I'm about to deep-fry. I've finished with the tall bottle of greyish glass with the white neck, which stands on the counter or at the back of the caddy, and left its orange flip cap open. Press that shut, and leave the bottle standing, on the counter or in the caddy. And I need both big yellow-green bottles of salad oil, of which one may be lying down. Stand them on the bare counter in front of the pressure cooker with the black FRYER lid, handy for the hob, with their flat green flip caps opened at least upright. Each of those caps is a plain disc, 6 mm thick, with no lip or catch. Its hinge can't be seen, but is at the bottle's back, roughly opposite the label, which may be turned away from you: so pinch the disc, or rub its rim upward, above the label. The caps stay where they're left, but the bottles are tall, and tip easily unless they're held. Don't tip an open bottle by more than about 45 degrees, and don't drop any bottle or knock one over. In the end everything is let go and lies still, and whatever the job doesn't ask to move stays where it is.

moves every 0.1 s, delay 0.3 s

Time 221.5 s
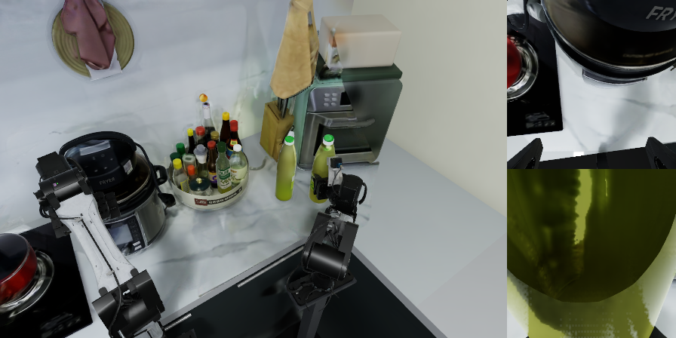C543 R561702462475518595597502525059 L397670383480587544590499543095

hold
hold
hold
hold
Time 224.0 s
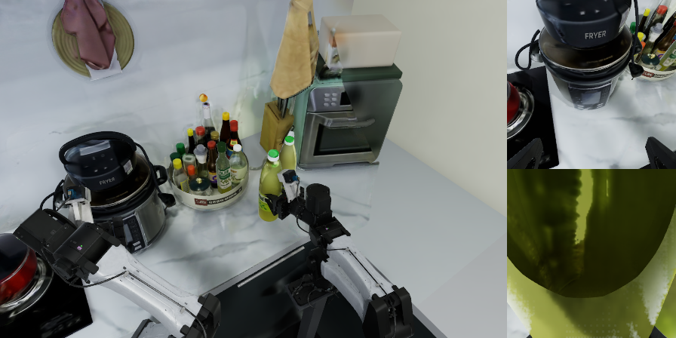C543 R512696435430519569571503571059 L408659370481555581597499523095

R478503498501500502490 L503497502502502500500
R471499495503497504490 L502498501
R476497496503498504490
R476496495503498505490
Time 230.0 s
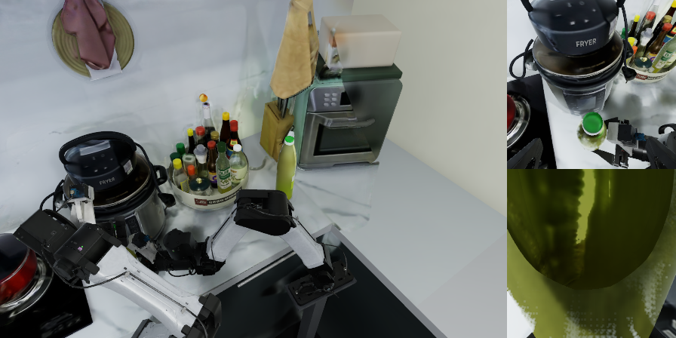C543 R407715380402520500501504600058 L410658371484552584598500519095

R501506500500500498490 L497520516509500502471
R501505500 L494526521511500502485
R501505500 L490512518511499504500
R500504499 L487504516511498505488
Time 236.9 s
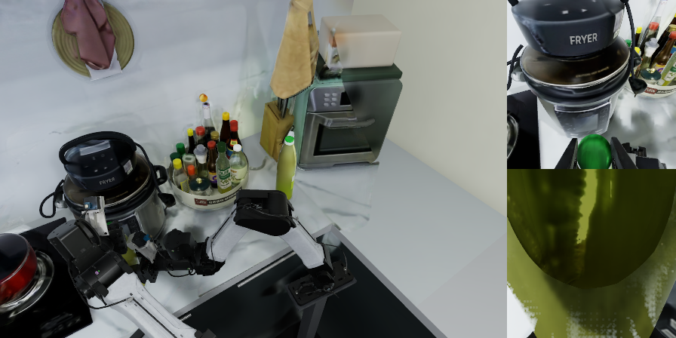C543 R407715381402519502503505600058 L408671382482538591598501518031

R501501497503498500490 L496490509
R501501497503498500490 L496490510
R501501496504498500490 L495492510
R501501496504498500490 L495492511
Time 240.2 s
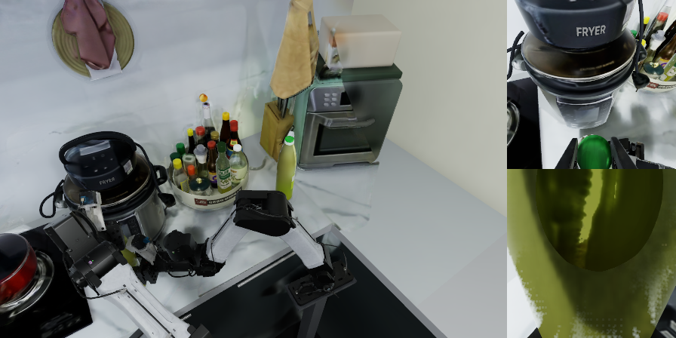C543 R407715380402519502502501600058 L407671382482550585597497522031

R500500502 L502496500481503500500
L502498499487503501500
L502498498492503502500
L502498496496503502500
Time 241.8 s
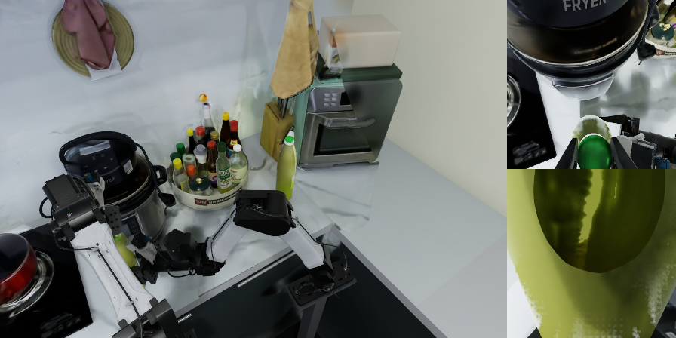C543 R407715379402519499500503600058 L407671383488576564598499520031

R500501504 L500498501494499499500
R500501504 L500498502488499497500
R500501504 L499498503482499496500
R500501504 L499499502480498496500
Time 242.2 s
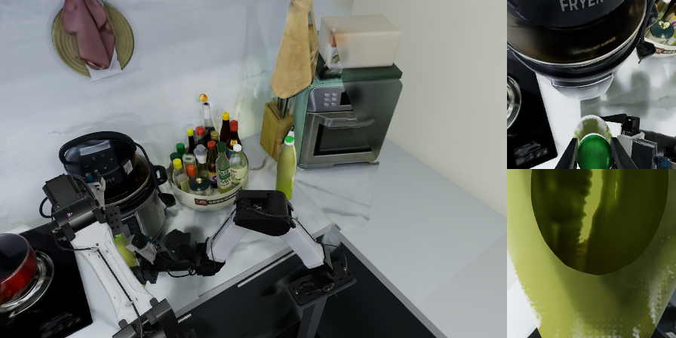C543 R407715379402519499500503600058 L407671383488577563598500518031

R500501503 L499499500481497497500
R500501502 L498499498482496497500
L498499496488496499500
L498499496493496500500
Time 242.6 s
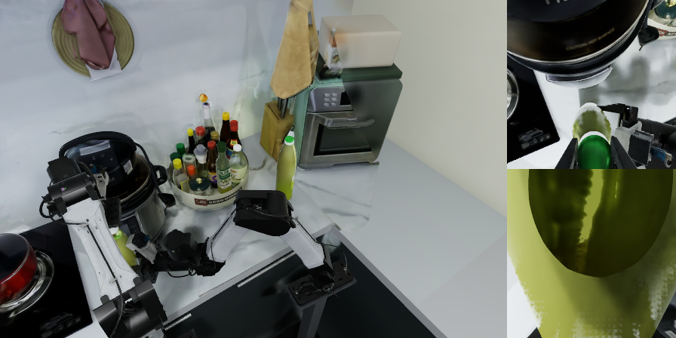C543 R407715380402519501502505600058 L407671385494588548599499515031

L498499495497496501514
L498499496498496501514
L497500497498495501510
L496504496497493499500
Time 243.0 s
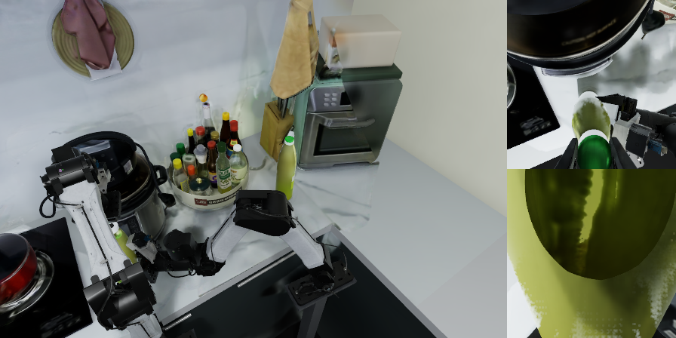C543 R407715380402519501502505600058 L407672386496593537599498515031

R500500502 L496504496497492499500
R500500502 L497504496498493499500
R500500502 L499504489503495500500
R500500502 L501504484507497501500
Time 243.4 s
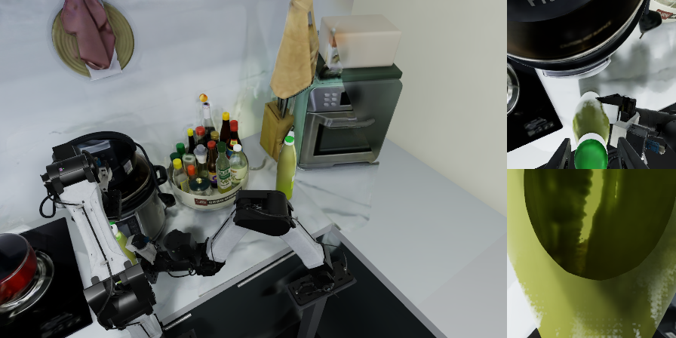C543 R407715379402519499500503600058 L408670386495593537599500513044

R500500502 L502502481511498502500
L501496491511500502500
L501496498510503502500
L500499502509504501500
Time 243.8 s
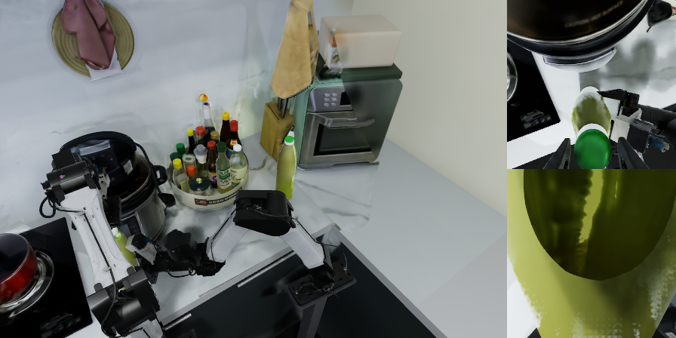C543 R407715379402519499500503600058 L408672382494593536598500518044

L500502500508503501500
L501500499509503501500
L501498499509504502500
L500498499509504502500
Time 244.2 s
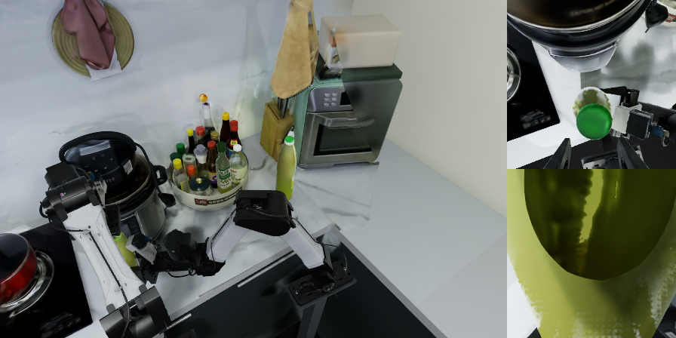C543 R407715379402519500500503600058 L409671377491590544598500521044

L500499500508504501500
L500499503507504501500
L500499506505504501500
L500499508504504501500
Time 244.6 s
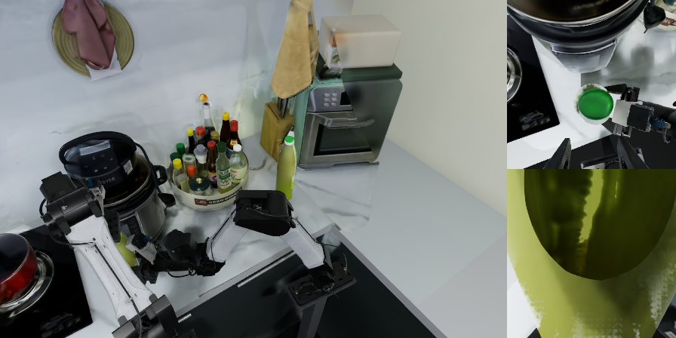C543 R407715379402519500501504600058 L409672373489586549598500521044

L499499507503503500500
L499499507503503500500
L499499507503503500500
L499500506503502500500
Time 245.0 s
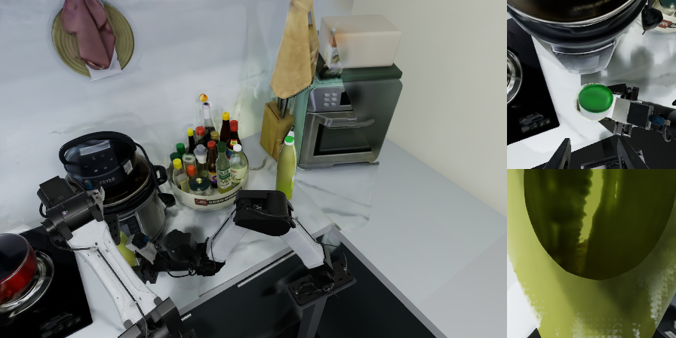C543 R407715379402519500501504600058 L409671373489585551598500521044

L499501504
L499501502
hold
hold
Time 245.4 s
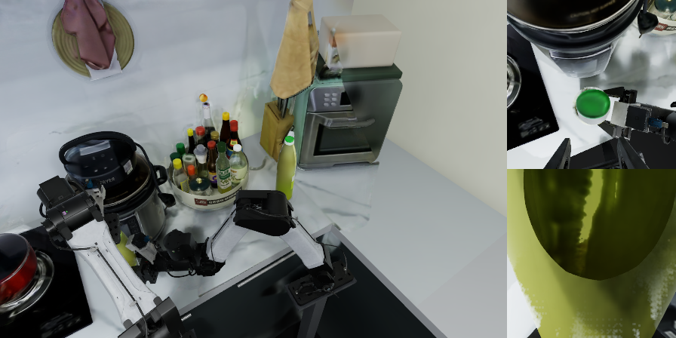C543 R407715379402519500501504600058 L409671374490584553598499519044

hold
hold
L500500499499500500494
L500500499499500500494
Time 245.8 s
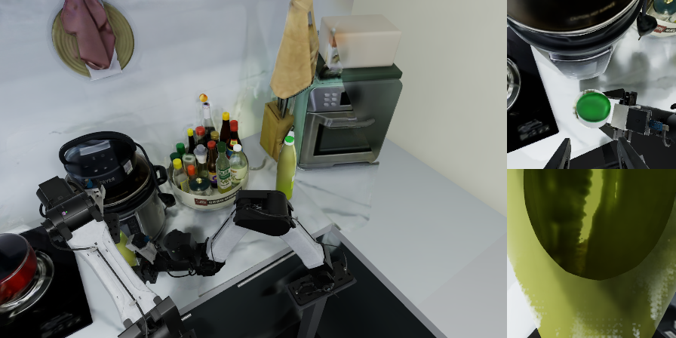C543 R407715379402519500501504600058 L409671375491583554598499518044

L500500499499500500489
L500500499499500500489
L500500499499500500489
L500500499499500500489
L500500499499500500489
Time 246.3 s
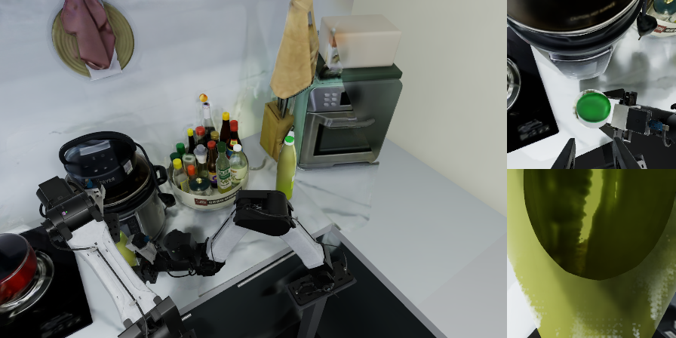C543 R407715379402519500501504600058 L409671375491583554598499518033

L500500499500500500489
L501499499500500500491
L500499499500500500493
L500499499500500500495
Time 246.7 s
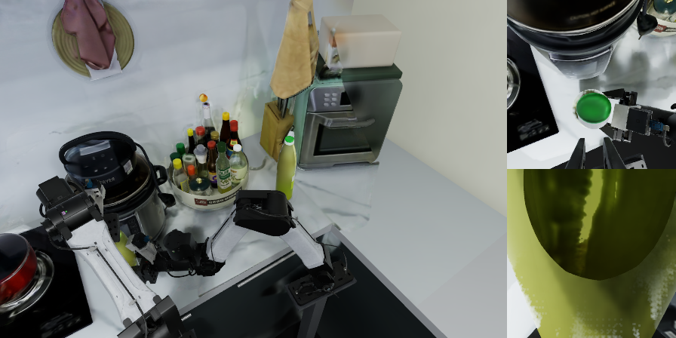C543 R407715379402519500501504600058 L409672375491584554598499518016

L500498500500500501495
hold
hold
hold
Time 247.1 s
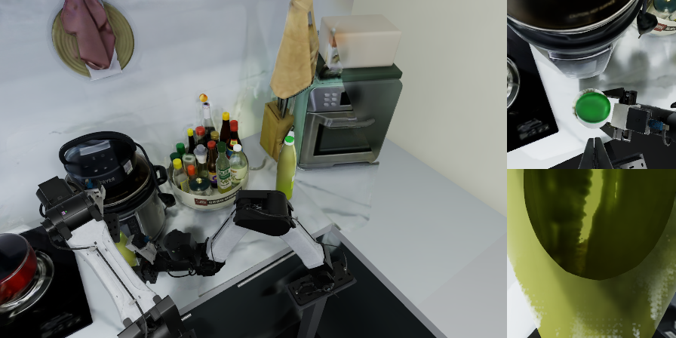C543 R407715379402519500501504600058 L409672375491584554598499518001

hold
L499500504500499500504
L498501509
L497501513
L495500515
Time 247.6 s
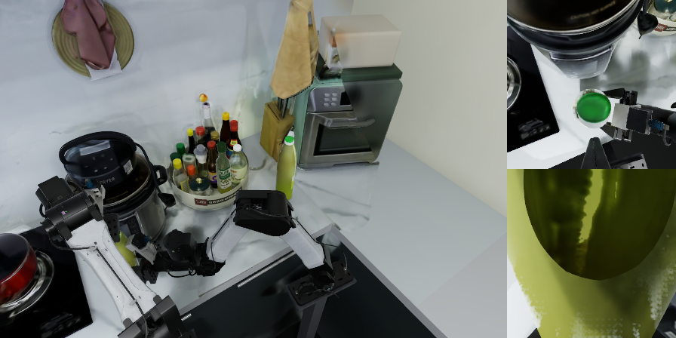C543 R407715379402519500501503600058 L409671375490584554598500518000

L494496515
L494492515
L494491515
L494492516
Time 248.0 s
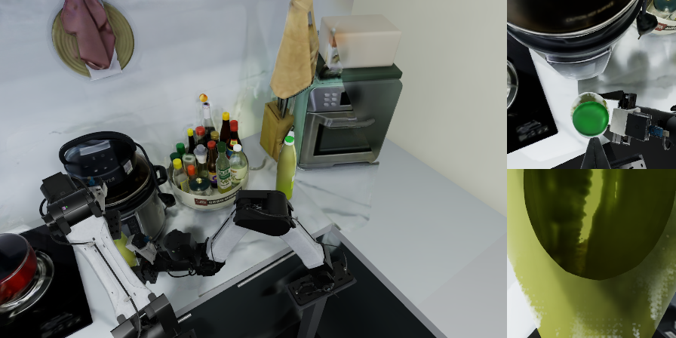C543 R407715379402519500501503600058 L409672377492585552598499517000

L494495517
L494497518
L494498515
L493497516503499501500
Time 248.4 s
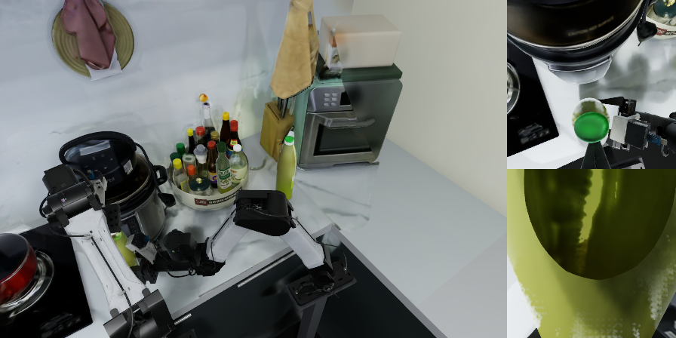C543 R407715379402519500501504600058 L408670380491585552598499518000

L493496516504499502500
L493496518504499502500
L493496518504499502500
L493496520504499502500
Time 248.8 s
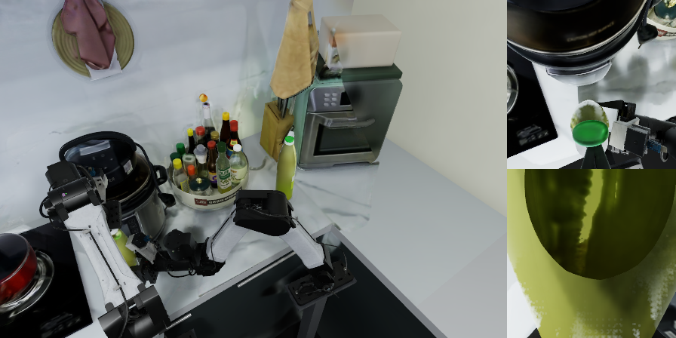C543 R407715380402519500501504600058 L408671383492586551598498518000

L492495519505500502500
L493495517505500502500
L493495515505500502500
L494495513505500502500
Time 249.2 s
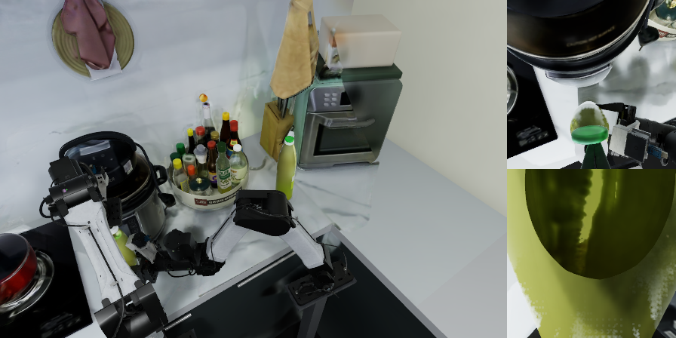C543 R407715380402519501501505600058 L408671384492586550598498518000

L494495513505500502500
L494494513505500502500
L494494512505500502500
L495495511505500502500
L497496508504500502500
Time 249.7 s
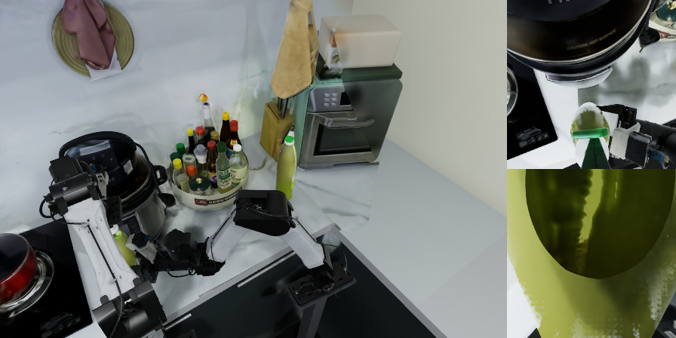C543 R407715380402519501501505600058 L407671385492586550598498518000

L500499503
hold
L501501499
L501502499
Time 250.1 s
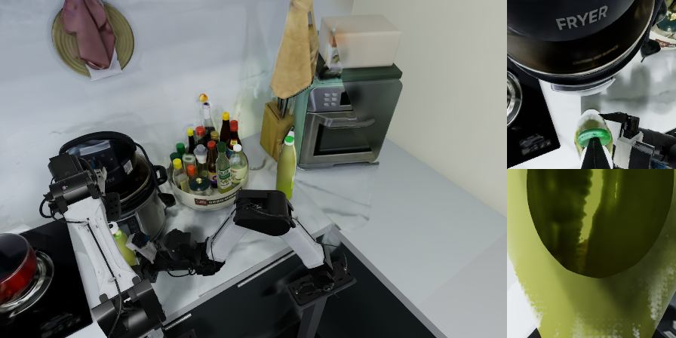C543 R407715380402519500501505600058 L406670388490584553598500519000

L501502499
L501502499
L501502499
L501502499
L501502499
L501502499
L503494490500500499514
L505486482500500499506
L507475473506500501540
L510467465510500502535
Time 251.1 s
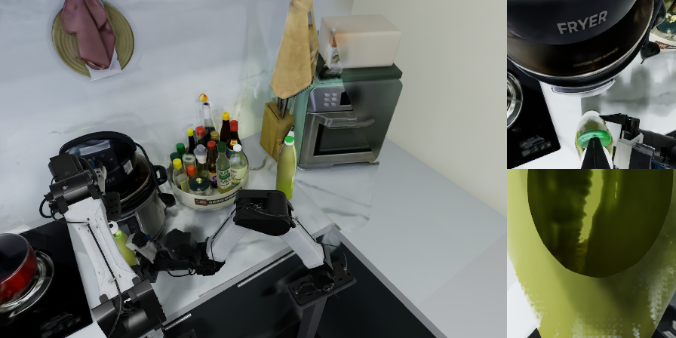C543 R407715380402519501501504600058 L406669389490583554598500518002

R501499503496502501490 L514474466509501502522
R500499503495502501514 L519472467511503502540
R500499503496502501507 L520472468513504501540
R500499503496502501506 L517478472511503500532
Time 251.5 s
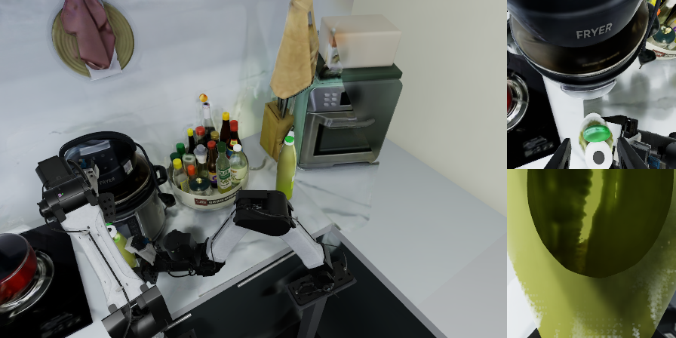C543 R407715379402519499499500600058 L405662384486578561598500521043

R500498502498501501513 L518486482507505499513
R500498502499501501515 L519494491502506498507
R500497501500501501509 L515500495499505497500
R500497500 L511501493498503497500
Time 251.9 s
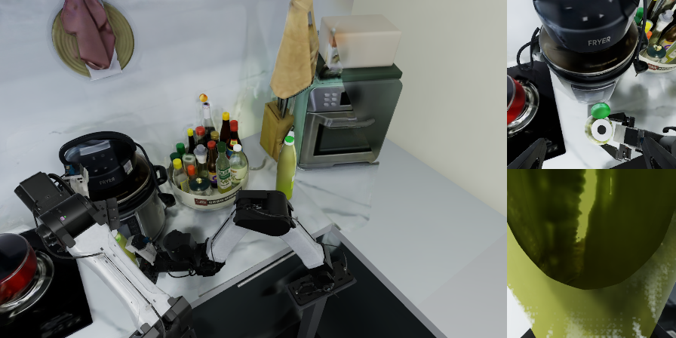C543 R407715379402520499500503600065 L406654376481568571597502524088

R500497500 L509502493497502497500
R500497500 L509502493497501497500
R499497500501499501515 L508502494498500497500
R499497500501499501515 L506503495498500498500
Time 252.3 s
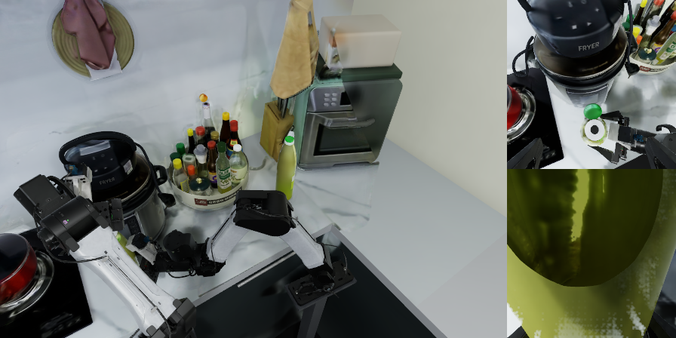C543 R407716379402520501501504600080 L408652375485565575598501519094

R499497499500499501508 L504502496
R499497499 L502501497
R499497498 L501499498
R499497498
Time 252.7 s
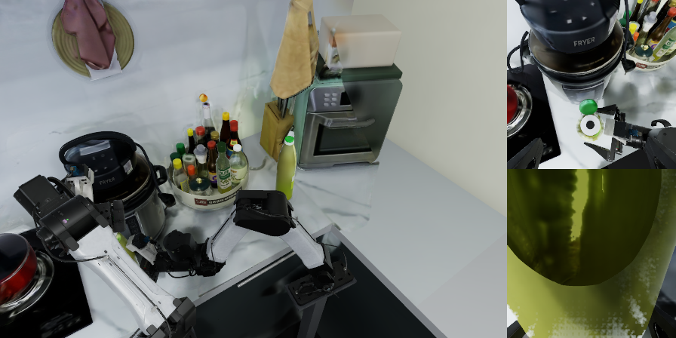C543 R407716379402520501502504600094 L410653374487567574598499518094

R500497499
R500497499
R514496499
R529494499
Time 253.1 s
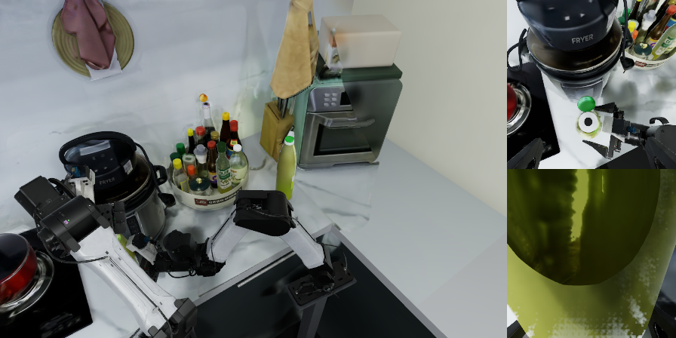C543 R407716379402520501502504600094 L411653373487567573598499518094

R529493499
R530483498500500503500
R532479499500500505500
R529485499
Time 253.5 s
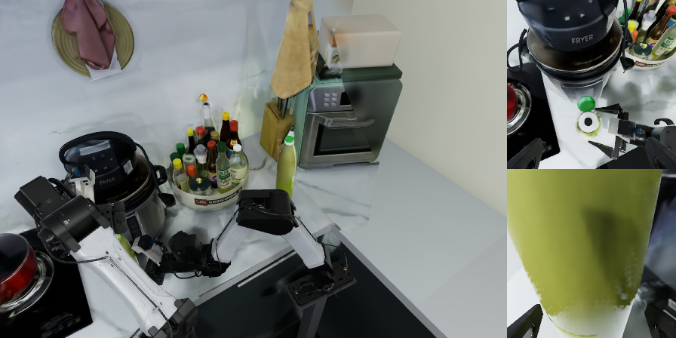C543 R413718380403522500501504600094 L411653373487567573598499518094

R529485505501502502500
R531484510501504502500
R535487514501506501500
R536486519501508501500
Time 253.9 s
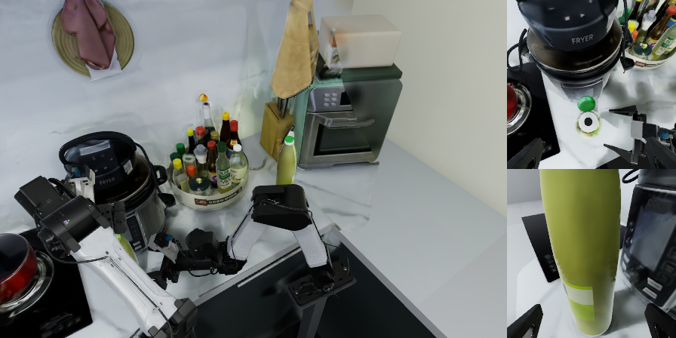C543 R423714380402521500501504600094 L411653373487567573598499518094

R535488526501511501500
R537490531501512500500
R528494526501511499500
R529495525501511498500
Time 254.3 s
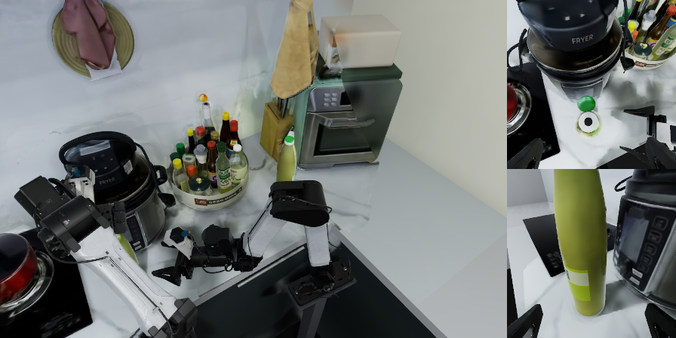C543 R434710382402520503504504600094 L411653373487567573598499518094

R532499525501511496500
R539502529501512495500
R531502525501510495500
R531504525500510494500
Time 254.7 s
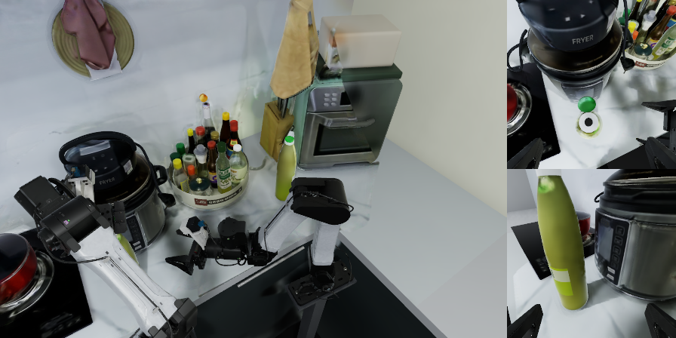C543 R443705389402517512512503599094 L411653374487567573598500518094

R533507525500511493500
R539508528500512493500
R531509523500510493500
R531511523500511493500
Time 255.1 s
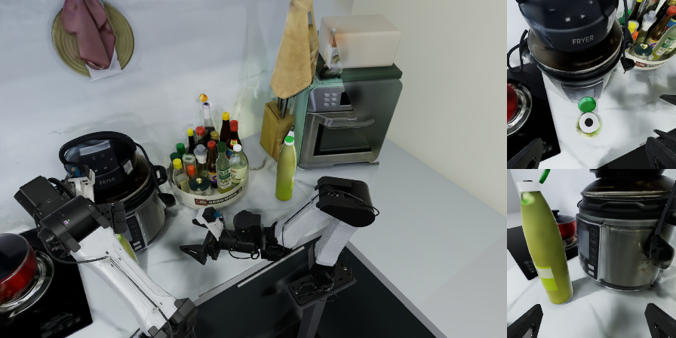C543 R454701396403516520521503598094 L411653374487567573598500518094

R534513524500512492500
R540513528500513492500
R532512523499511492500
R531514523499512492500
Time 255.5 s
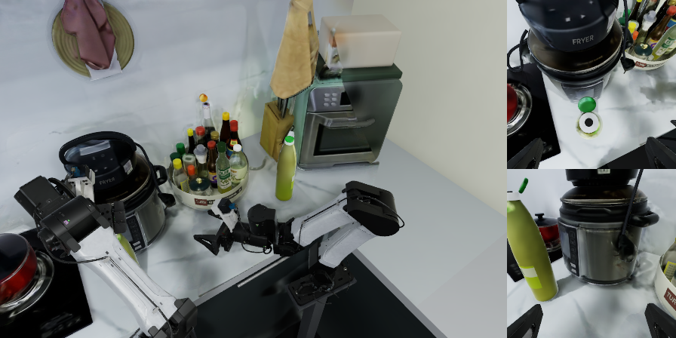C543 R464698403406515529530503595094 L411653374487567573598500518094

R533519523498512490500
R540519528498515490500
R531517522498512492500
R530519520498512491500
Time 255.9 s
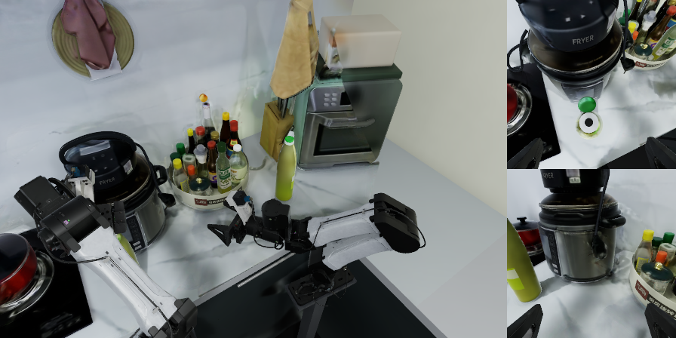C543 R474696410409514539540502592094 L411653374487567573598500518094

R533522522497513490500
R540521527497516491500
R531517520497513493500
R529519518496512492500
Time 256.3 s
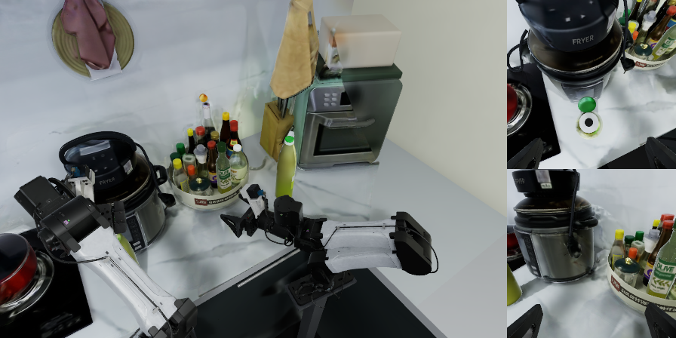C543 R484694417415514550551502586094 L411653374487567573598500518094

R531523520495513491500
R539519526496517493500
R528517517496512494500
R526519516496510494500
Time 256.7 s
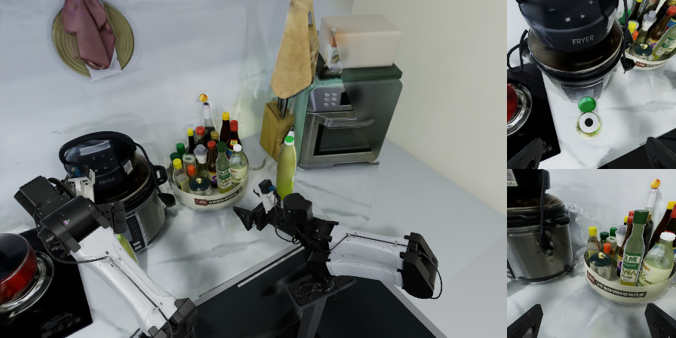C543 R495694425423515562563502578094 L411653374487567573598500518094

R529519517495511494500
R537515523496515495500
R526513515496510496500
R523514514496508496500
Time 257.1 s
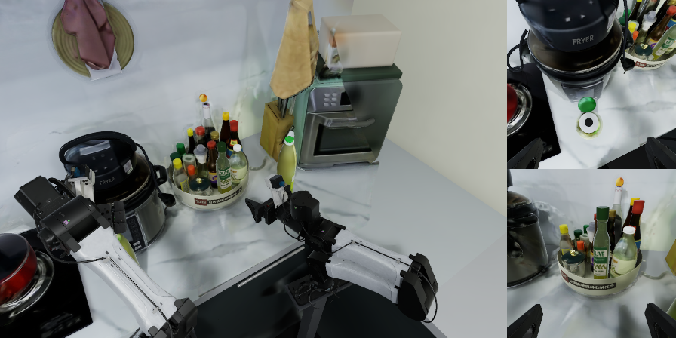C543 R506695432435516574575501566094 L411653374487567573598500518094

R526513517497509497500
R533512523497513497500
R530515527497513498500
R523516528498510499500
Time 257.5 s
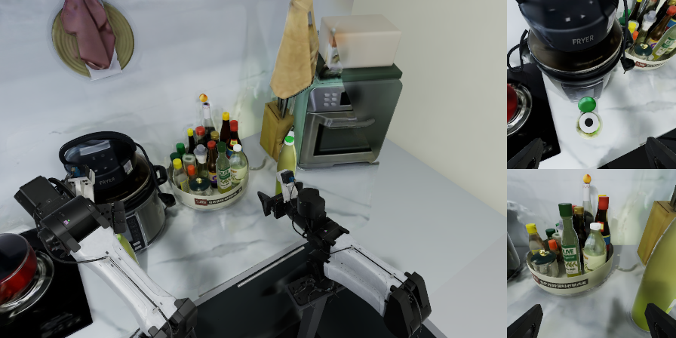C543 R515696438445518582583501555094 L411653374487567573598500518094

R518514527500509500500
R511505518502505501500
R507497515505504501500
R507494515506504502500
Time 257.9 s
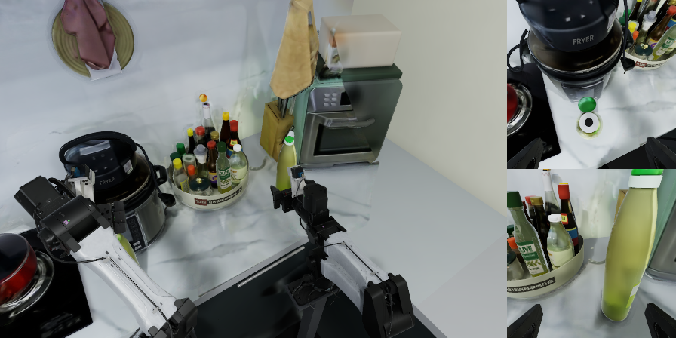C543 R528702448463523590592500538094 L411653374487567573598500518094

R508500516504505501500
R508504514502504501500
R507500511503504501500
R506497509504503501500
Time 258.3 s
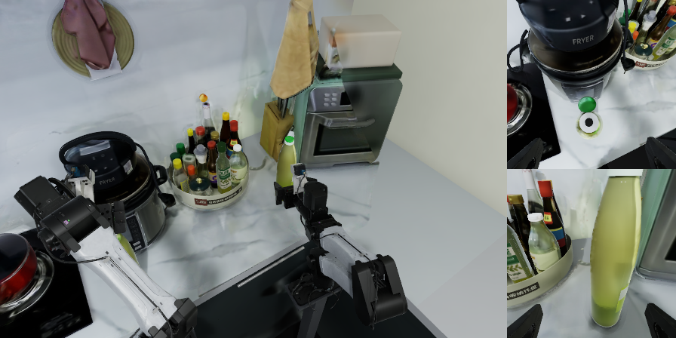C543 R531704454468522592594500533094 L411653374487567573598500518094

R505498508503503501500
R506500508502503501500
R506502508502503500500
R506502506501503500500
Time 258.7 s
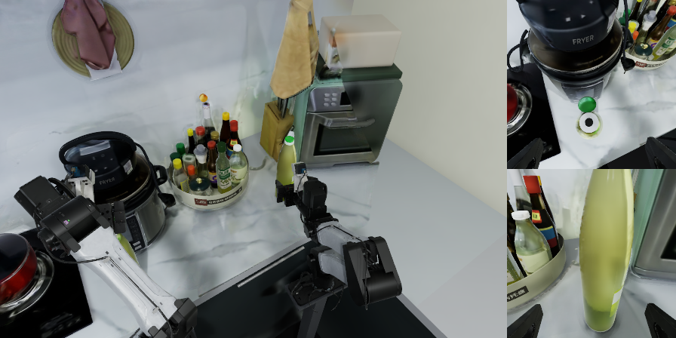C543 R533705457471521593595500530094 L411653374487567573598500518094

R504500503
R503499501
R503499501
R503500500
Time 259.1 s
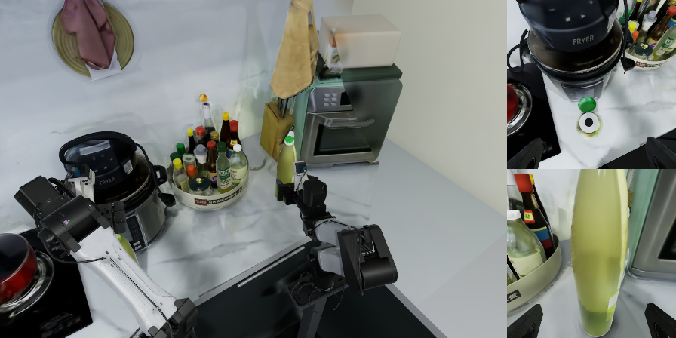C543 R534707460472522594596500528094 L411653374487567573598500518094

R503501500
R503502500
R503502500
R502502500
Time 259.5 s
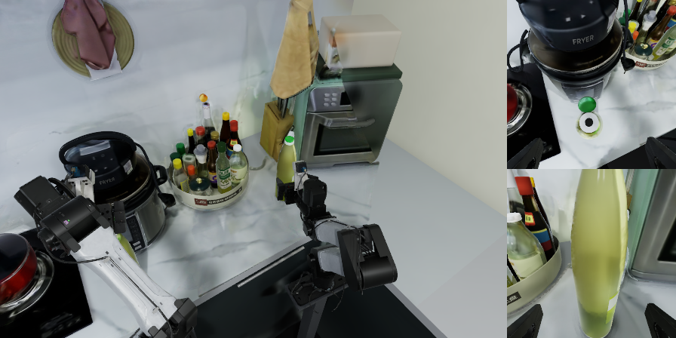C543 R534706460472520594596500528094 L411653374487567573598500518094

R501502500
hold
hold
hold
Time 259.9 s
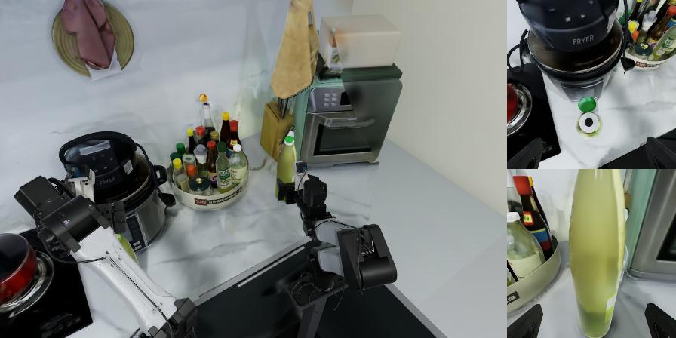C543 R535706460473521594596500528094 L411653374487567573598500518094

hold
hold
R497507510501500501500
R495514520502500501500
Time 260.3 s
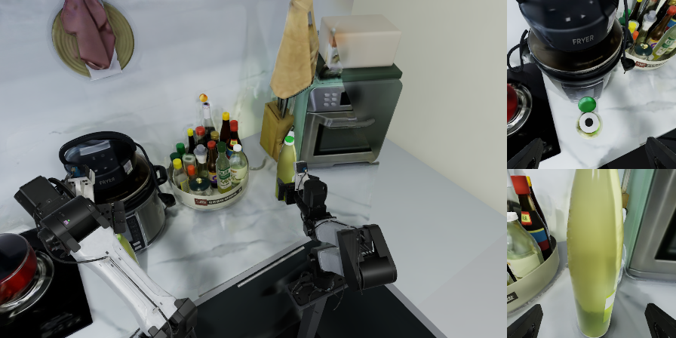C543 R535706460474521594596500527094 L411653374487567573598500518094

R494518529504500501500
R493511531508500502500
R493491531515499504500
R493477534519499505500
R493471532518499505500
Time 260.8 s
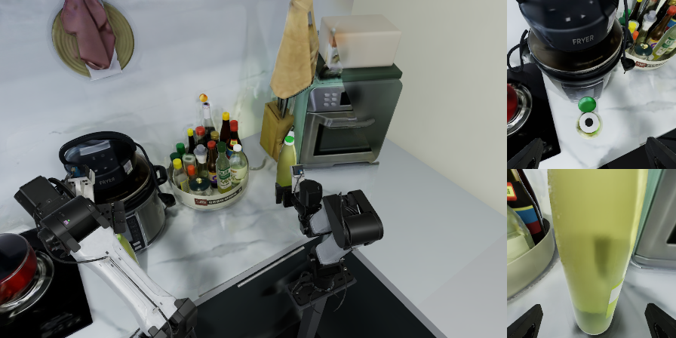C543 R534719465475530592596500527094 L411653374487567573598500518094

R493473526515499504500
R495478516511499503500
R496485509507499502500
R497491505504499501460
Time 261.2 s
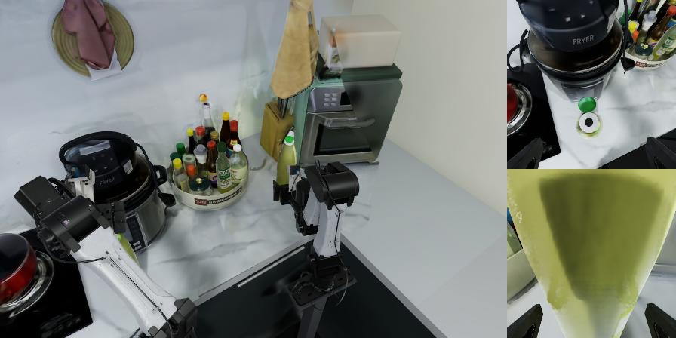C543 R533721473475522594597500526094 L411653374487567573598500518094

R497493504502499501460
R497496504501499501460
R497496504501499500460
R498496504501499500460
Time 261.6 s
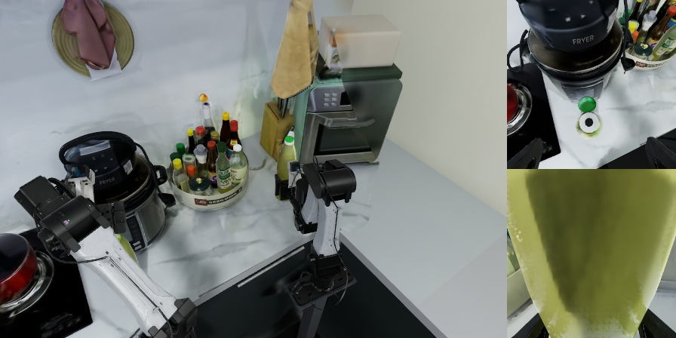C543 R532717476474516595597500526067 L411653374487567573598500518094

R498496504501499501460
R498496502501499501460
R498496501
R499496501
